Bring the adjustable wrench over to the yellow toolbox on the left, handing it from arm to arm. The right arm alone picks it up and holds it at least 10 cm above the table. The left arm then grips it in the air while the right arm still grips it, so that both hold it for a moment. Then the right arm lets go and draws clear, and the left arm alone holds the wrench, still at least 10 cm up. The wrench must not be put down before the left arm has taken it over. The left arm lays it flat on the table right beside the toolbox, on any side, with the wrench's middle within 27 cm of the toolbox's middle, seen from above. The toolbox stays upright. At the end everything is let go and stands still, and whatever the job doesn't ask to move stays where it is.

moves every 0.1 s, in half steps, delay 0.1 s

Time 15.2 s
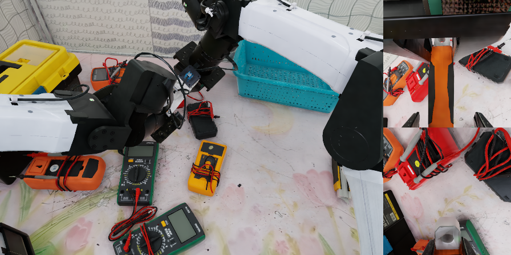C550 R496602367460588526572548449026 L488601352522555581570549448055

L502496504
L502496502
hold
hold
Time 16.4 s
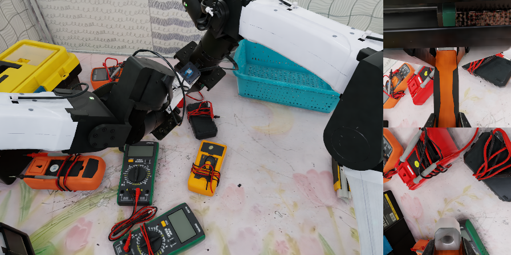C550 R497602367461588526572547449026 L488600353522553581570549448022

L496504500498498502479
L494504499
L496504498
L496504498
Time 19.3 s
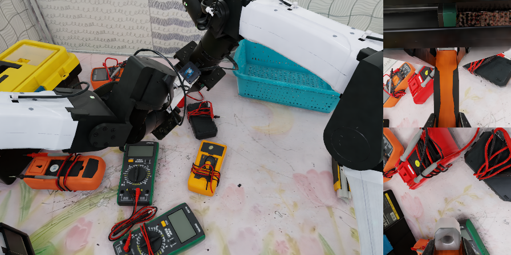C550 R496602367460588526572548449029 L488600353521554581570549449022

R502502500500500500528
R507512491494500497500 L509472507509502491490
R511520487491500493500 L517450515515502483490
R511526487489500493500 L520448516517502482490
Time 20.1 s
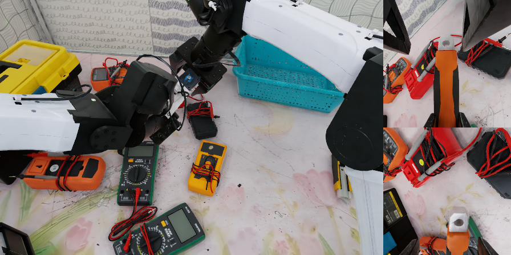C550 R498597367459587526571549449059 L488602352521555581570549448022

R580452475 L504494504
R579464467
R579482461498496496500
R577502459496494496500
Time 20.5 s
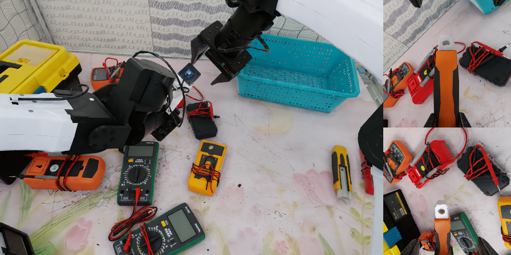C550 R511588364459586530570551449059 L488601353522554581570549449022

R567516460493494495500 L473502514496496496490
R553512469498494496500 L446500527493490491490
R538508479500494498500 L429498534493488487490
R532510481 L422500531490488483490
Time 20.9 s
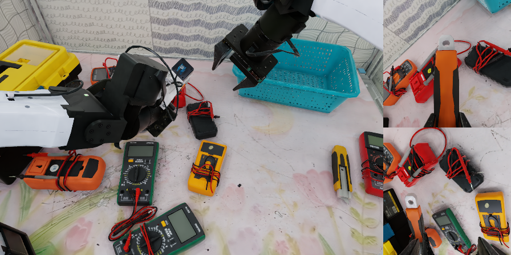C550 R520588359460588527570548448059 L483600356520554582574547451022

R531508487 L428508524488492481490
R529508489 L436514522486494481490
R525506490 L438520522486494479490
R521506492 L438520522484494479490
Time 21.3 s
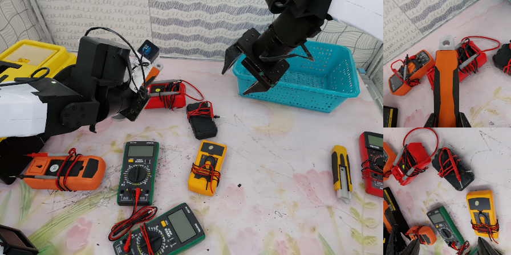C550 R525588356460588527571548448059 L470598363517554582582539457022

R517508492 L441520519486494479490
R516510495 L442522521486494477490
R514510495 L442526521486494475490
R512508497 L446528521486496477490
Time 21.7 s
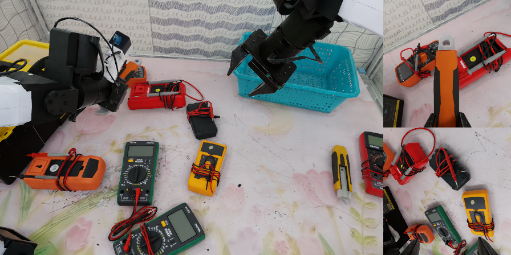C550 R527588354460588527571548449059 L457599369515556581588529463022

R508508499 L450540523486494475490
R506508499 L456554526486496475490
R506510499 L462560525486496475490
R506510499 L470574521488496475490
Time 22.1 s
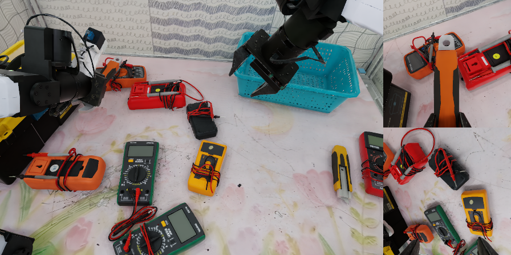C550 R528588354460587527571549449059 L445603374514558580593519469022

R504510502 L479582516490494473490
R504508502 L489586513490496473490
R502504502 L497592508490496475490
L503590506494496476490
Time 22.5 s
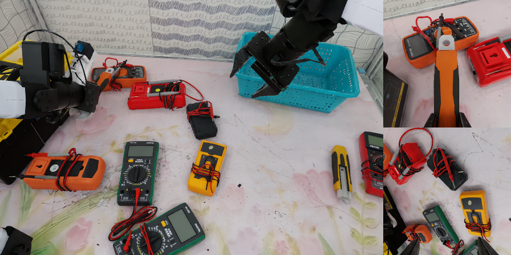C550 R528589354460588526572548450059 L438615377515562577596509475022

L508586503496496478490
L510586501498498482490
L510584501501500488490
L510568501503502490490
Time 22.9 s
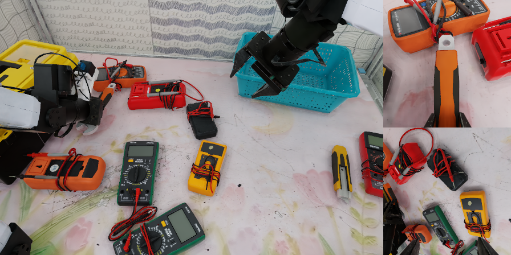C550 R528589354459587527572548450059 L438630377516564575598501478022

L508554501503502492490
L508534501503502492490
L508524501503502492490
L508520495501502494490
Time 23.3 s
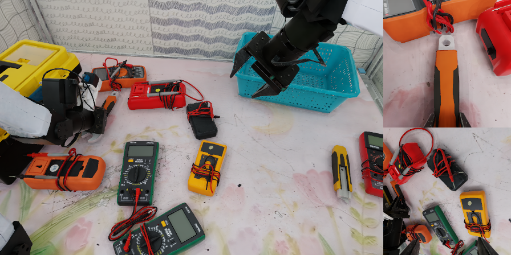C550 R528589354459587527572548450059 L438635378516562577598501478022

L507522491497504494490
L507524487495504494530
L507526485493504495530
L507528483492504495525
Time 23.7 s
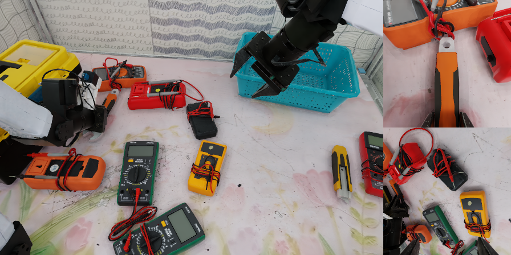C550 R528589354459587527572548450059 L438634380517558580598501478038

L506540475486504495500
L504546472482502496500
L502544474484502497500
L502504478486500499500
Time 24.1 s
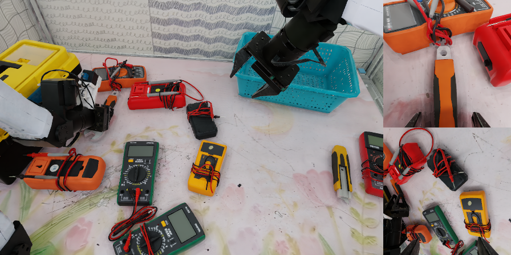C550 R528589354459587527572548450059 L439635380519558579597499477050

L501466486490500501500
L499452494
L505430506
L509434509
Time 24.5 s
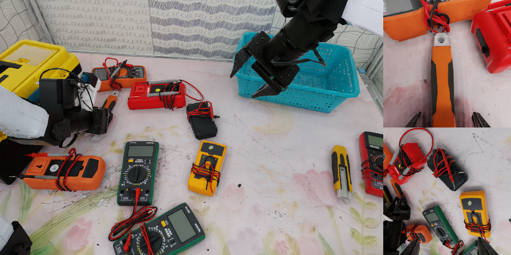C550 R528589354459587527572548450059 L439634377519562576597498477050

L508442505
L508446505
L510450505
L511454507
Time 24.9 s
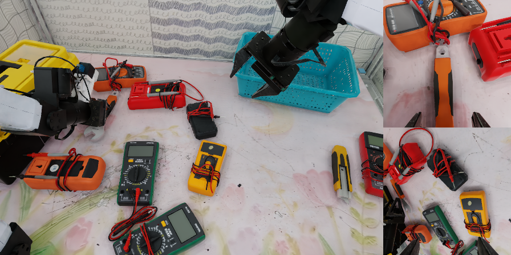C550 R528589354459587527572548450059 L439628377519563576597497477050

L509454507
L507454507
L507452509506498501500
L507450509506498501500
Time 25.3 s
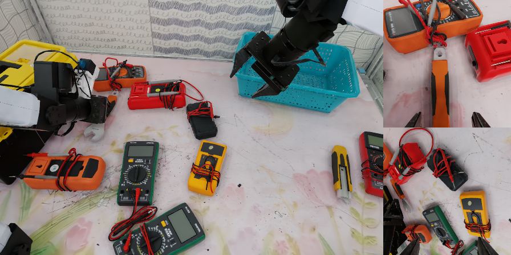C550 R528589354459587527572548450059 L440625377520564574597497477050

L507454509506498501500
L505460510506498501500
L505466510506500501500
L503468510508500503500
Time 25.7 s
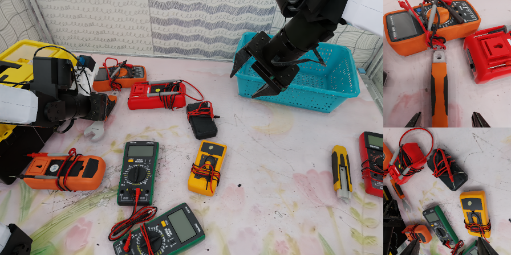C550 R528589354459587527572548450059 L440624377520564574597496478050

L503466510508500503500
L503466510508500503500
L503468510508500501500
L503478508506500501500
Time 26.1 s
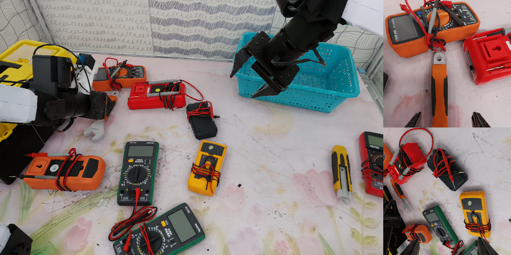C550 R528589354459587527572548450059 L441621377519563575597497478050

L500492502
hold
hold
hold
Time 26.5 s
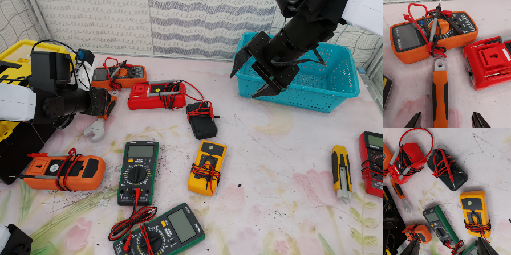C550 R528589354459587527572548450059 L441619378519562577598498478050

hold
hold
hold
hold
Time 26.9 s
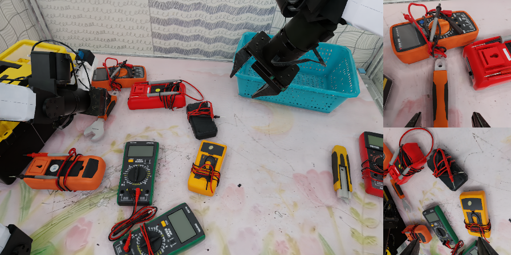C550 R528589354459587527572548450059 L441619378519562577597498478050

hold
hold
hold
hold
